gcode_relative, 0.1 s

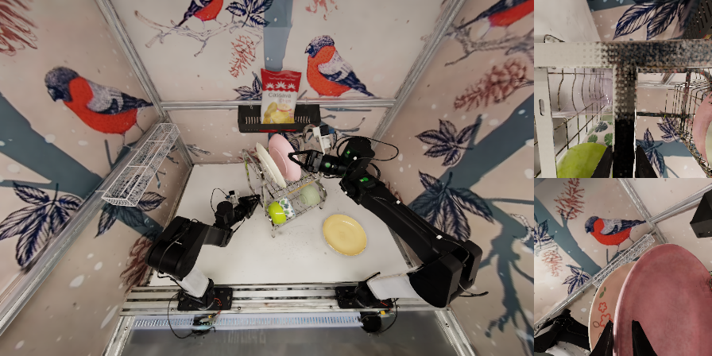R 356 -23 428, 32 95 5, 75 -22 -63, 14. L 372 108 146, 71 -70 -10, 6 -8 100, 19. Camera -48 62 797, 64 0 -77, -1 -100 -1

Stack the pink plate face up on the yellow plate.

T1 G91 G1 X0.7 Y-0.5 Z0.1 A0.1 B0.2 C-0.1 S0.0
T2 G91 G1 X0.0 Y0.0 Z0.0 A0.0 B0.0 C0.0 S5.3
